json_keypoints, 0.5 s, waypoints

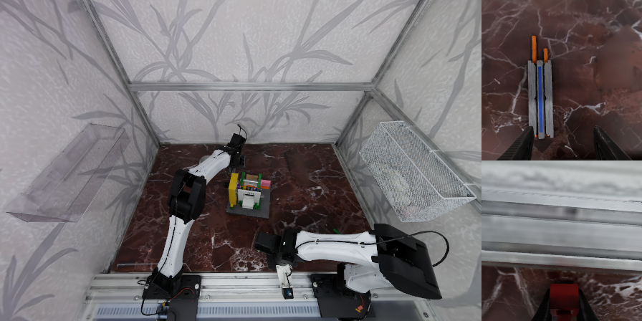R 74 -87 18, -4 0 -100, -7 100 0, 24. L 524 74 80, 49 -12 -86, -10 -99 8, 59. Camera -51 61 800, 64 -1 -77, -1 -100 0
{"right": {"points": [78.1, -87.1, 137.7, 75.2, -109.1, 17.8, 72.1, -65.4, 17.8]}, "left": {"points": [465.4, 88.6, 184.1, 519.9, 34.8, 83.6, 527.9, 113.5, 77.1]}}

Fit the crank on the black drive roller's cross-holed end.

{"right": {"points": [77.5, -87.4, 172.8, 74.2, -103.8, 52.8, 71.9, -71.2, 52.9]}, "left": {"points": [465.1, 91.6, 182.9, 519.3, 39.1, 81.4, 526.6, 118.9, 75.8]}}
